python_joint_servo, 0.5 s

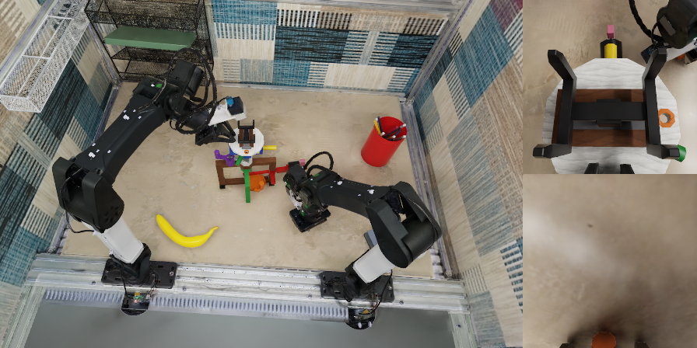R joints 39 88 44 -47 0 8, 172 -165 16, -3 -2 -100, 51 -86 0, 34. L joints -23 95 95 -64 37 54, 312 67 260, 8 -69 -72, -99 -10 -1, 12. Camera -184 -28 946, 49 1 -87, 6 -100 2
right.servo_j([0.675, 1.538, 0.763, -0.816, 0.003, 0.141])
right.gripper.move(0.034)
left.servo_j([-0.398, 1.652, 1.663, -1.126, 0.652, 0.936])
left.gripper.move(0.012)

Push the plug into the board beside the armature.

right.servo_j([0.671, 1.539, 0.759, -0.797, 0.000, 0.128])
right.gripper.move(0.030)
left.gripper.move(0.000)
